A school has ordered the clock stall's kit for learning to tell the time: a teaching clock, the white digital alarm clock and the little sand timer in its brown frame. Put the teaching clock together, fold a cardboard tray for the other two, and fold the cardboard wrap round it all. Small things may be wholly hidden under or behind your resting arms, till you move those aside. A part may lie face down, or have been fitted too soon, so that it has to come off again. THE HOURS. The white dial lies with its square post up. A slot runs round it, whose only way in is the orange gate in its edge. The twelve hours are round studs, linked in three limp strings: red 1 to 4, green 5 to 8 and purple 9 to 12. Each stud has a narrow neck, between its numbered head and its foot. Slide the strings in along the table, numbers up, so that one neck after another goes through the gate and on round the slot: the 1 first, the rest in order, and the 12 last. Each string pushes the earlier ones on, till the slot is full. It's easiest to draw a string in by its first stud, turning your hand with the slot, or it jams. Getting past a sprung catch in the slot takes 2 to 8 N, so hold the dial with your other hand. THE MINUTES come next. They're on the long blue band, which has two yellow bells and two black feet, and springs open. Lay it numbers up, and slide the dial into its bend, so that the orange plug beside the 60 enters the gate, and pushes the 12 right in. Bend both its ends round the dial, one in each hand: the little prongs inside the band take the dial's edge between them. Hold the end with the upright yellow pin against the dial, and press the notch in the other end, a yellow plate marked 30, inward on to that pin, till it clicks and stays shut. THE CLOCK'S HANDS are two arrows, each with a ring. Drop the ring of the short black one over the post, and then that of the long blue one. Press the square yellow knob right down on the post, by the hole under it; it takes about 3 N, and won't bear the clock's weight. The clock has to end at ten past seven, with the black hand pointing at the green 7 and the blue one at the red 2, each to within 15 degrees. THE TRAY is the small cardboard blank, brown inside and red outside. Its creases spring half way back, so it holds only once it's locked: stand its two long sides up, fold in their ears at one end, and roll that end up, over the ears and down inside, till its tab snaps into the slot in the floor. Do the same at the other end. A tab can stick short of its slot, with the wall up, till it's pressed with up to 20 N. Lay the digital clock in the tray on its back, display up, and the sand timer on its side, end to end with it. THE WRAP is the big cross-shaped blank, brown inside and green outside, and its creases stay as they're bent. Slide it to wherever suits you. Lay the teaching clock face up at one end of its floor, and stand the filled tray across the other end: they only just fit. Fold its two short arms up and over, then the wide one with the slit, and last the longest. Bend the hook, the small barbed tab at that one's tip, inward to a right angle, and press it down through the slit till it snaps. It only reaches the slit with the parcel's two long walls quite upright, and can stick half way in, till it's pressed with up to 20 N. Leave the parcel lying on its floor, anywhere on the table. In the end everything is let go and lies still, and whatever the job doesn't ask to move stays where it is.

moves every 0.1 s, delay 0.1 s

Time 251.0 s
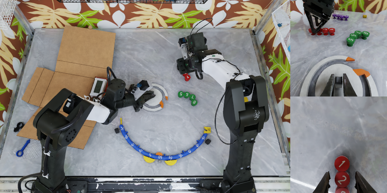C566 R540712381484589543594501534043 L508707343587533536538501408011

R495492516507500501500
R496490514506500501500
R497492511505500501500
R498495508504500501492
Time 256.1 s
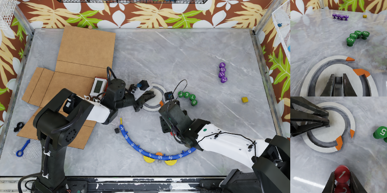C566 R521705321483580558596501528024 L508707343587533536538501408011

R505496499503501500490
R505496499
R503496499
R502497500
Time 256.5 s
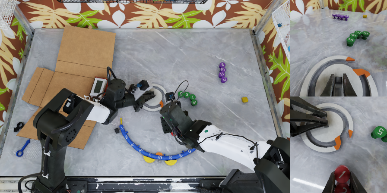C566 R522704321483578560596500527024 L508707343587533536538501408011

hold
hold
hold
hold
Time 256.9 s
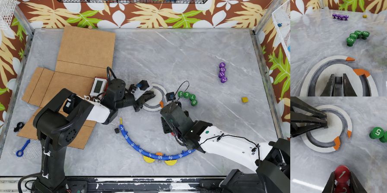C566 R522704320483578560596500527024 L508707343587533536538501408011

hold
R500507500
R501514500
R500517501
R499517503
R498512506
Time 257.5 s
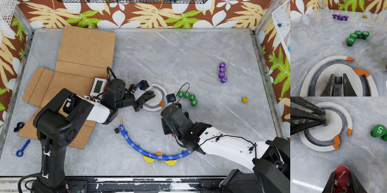C566 R522707320483578560596500527024 L508707343587533536538501408011

R497507507
R498507509
R499506512
R500505513
